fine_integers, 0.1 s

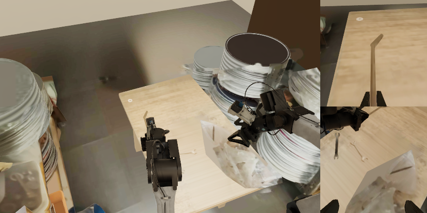R 335 -161 179, 52 47 -71, 67 -74 1, 84. L 562 101 12, 92 -10 -37, -10 -99 1, 11. Camera -154 320 933, 66 -25 -71, -35 -94 1
33488,-16103,17915,-24971,-9733,-10344,8425,56231,10113,1181,25470,-1234,17254,1056

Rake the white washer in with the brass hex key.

33496,-16104,17920,-24970,-9739,-10350,8441,55735,10814,372,25925,-1196,16747,0
